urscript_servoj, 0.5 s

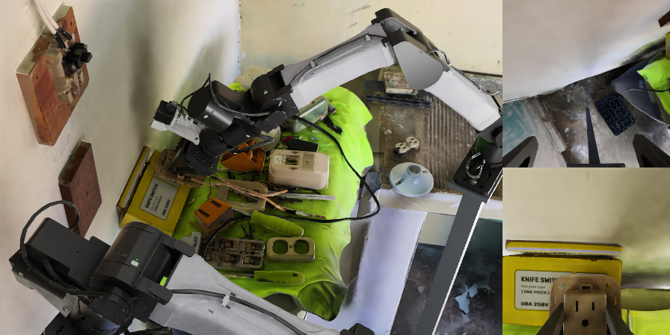R joints 45 136 112 -21 18 15, 475 5 85, 69 26 -68, 37 -93 2, 34. L joints 12 76 98 -85 7 10, 271 442 297, 45 -2 -89, 1 -100 3, 92. Camera -142 705 1092, 36 -56 -74, -84 -54 0
servoj([0.7906, 2.3668, 1.9563, -0.3698, 0.3127, 0.2608]) # right
rq_move(160) # right
servoj([0.2161, 1.3301, 1.7077, -1.4825, 0.1253, 0.1763]) # left
rq_move(0) # left

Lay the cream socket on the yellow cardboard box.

servoj([0.8043, 2.3814, 1.8639, -0.1199, 0.3733, 0.2502]) # right
rq_move(212) # right
